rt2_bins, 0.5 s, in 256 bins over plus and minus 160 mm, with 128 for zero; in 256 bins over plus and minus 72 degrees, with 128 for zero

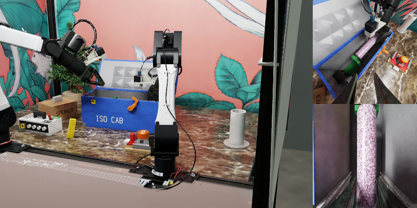R 400 -107 92, -3 43 -90, 100 9 1, 38. L 301 68 193, 55 -56 -62, -71 -70 1, 38. Camera -973 -642 518, 90 34 -27, 35 -94 0

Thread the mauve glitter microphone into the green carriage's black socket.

0 127 129 120 127 128 128 255 128 128 128 128 128 128 148
